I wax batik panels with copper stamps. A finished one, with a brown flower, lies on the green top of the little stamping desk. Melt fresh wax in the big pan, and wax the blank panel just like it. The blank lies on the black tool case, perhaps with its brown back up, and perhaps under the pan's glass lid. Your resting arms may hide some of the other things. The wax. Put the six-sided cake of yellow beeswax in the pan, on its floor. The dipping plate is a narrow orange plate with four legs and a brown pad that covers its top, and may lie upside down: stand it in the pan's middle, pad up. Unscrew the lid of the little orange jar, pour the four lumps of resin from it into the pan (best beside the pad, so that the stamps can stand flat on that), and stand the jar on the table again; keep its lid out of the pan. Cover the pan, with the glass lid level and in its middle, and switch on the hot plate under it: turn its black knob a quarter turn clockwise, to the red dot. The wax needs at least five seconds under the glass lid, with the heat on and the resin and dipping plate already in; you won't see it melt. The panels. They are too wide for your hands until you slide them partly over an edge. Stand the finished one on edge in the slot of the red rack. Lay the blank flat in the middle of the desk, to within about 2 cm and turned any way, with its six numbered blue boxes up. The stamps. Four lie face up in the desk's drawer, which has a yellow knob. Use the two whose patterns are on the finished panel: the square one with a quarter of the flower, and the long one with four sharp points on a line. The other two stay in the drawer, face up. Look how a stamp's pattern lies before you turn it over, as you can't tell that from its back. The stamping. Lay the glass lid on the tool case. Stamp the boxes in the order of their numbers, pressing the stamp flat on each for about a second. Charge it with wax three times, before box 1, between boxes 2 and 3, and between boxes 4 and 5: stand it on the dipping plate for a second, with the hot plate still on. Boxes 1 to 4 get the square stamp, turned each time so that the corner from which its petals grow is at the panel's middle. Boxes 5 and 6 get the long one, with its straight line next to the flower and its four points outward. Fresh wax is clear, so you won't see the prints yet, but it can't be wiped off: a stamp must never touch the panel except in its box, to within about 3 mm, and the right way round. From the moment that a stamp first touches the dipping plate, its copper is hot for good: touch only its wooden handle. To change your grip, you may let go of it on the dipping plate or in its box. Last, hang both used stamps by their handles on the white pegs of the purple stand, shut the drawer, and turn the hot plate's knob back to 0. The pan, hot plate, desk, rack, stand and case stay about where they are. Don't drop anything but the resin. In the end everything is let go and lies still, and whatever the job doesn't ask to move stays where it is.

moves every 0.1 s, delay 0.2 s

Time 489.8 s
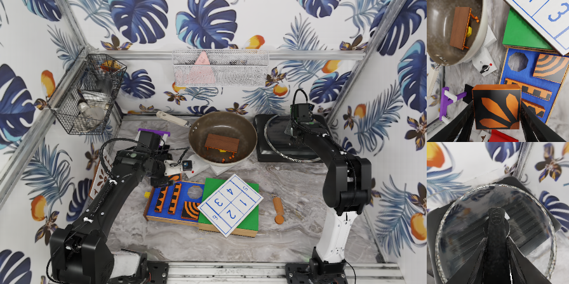C551 R597687416538568563586499449032 L463681358533587537510536407064

R499501502
R499501502
R499501502
R499501502
R499501502
R499501502
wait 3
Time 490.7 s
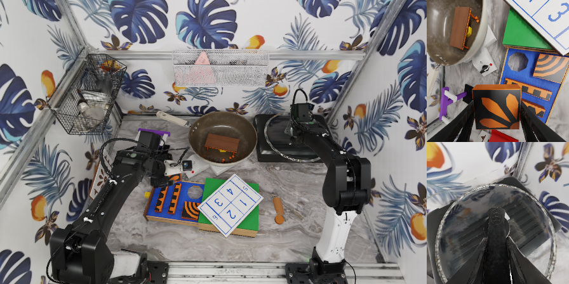C551 R597687416538568563586499449032 L463681358533587537510536407064

hold
R499501500499499500534
R499501500499499500534
R499502499499499500529
R498525486490498500500
R498538479484498500500
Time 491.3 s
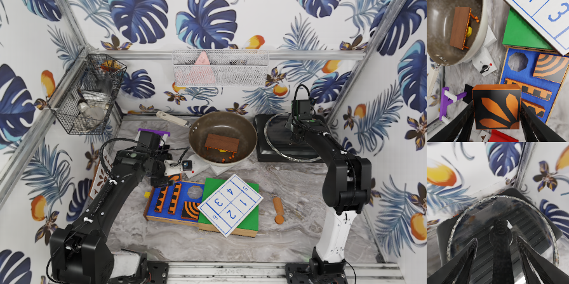C551 R597679421539560570585505448064 L463681358533587537510536407064

R498536479484498500500
R498529482486498500500
R497518478487499500500
R495507475487499500500
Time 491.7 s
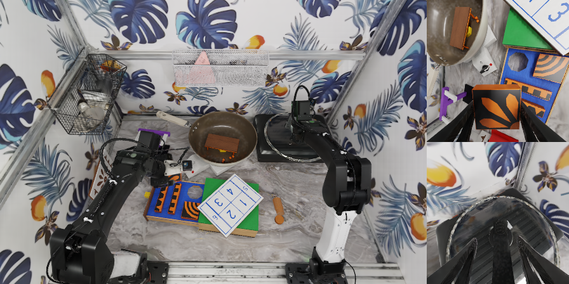C551 R597682420539562568585504448065 L463681358533587537510536407064

R489487472492497502500
R484466470497495503500
R477452463503491505500
R474450457506489505500
